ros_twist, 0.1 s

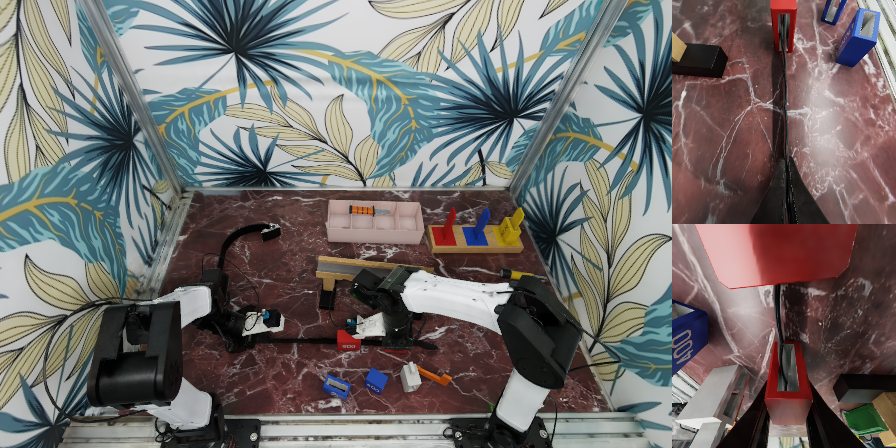R 195 -104 43, -2 -16 -99, 100 -9 0, 30. L 204 208 28, -2 -66 -75, -100 3 0, 3. Camera -116 55 865, 63 -1 -77, -1 -100 1

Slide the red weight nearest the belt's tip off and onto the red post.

right_twist: {linear: {x: 0.001, y: -0.096, z: 0.000}, angular: {x: -0.03, y: 0.02, z: 0.02}}
right_gripper: {position: 0.000}
left_twist: {linear: {x: 0.000, y: 0.000, z: 0.000}, angular: {x: 0.00, y: 0.00, z: 0.00}}
left_gripper: {position: 0.000}
